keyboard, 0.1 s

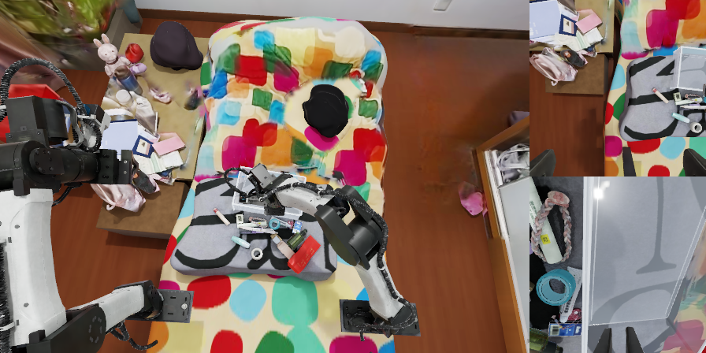R 46 912 310, 2 98 21, 4 -21 98, 10. L -322 539 267, 3 89 45, 100 0 -6, 94. Camera 1016, 1 91 41, 100 -1 0

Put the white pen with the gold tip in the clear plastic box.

R> a9 r3 s12 k1 j1 z20
